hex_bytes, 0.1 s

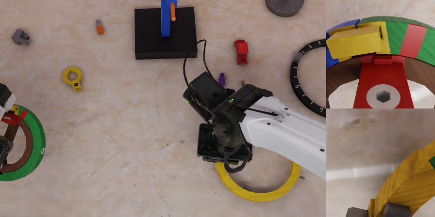R 119 795 228, -1 100 0, 99 1 -11, 17. L -286 672 208, 18 91 38, 91 0 -42, 12. Camera 845, 0 92 39, 100 0 0

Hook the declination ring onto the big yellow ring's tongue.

8247897FF7FE7FB8DDFC2800800800800800800FFF
